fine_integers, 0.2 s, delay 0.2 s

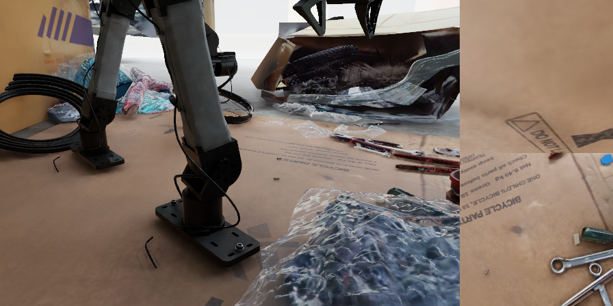R 279 -272 315, 48 2 -88, 1 -100 -1, 92. L 334 271 53, 2 38 -92, -100 7 1, 3. Camera -290 -638 321, 61 72 -34, 76 -65 0
27854,-27153,31509,-30248,-153,-7800,9220,33440,27141,5309,-19337,20677,3941,262

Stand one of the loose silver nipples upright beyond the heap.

27861,-27154,31520,-30245,-151,-7809,9220,34844,24313,6527,-23376,19605,1151,94
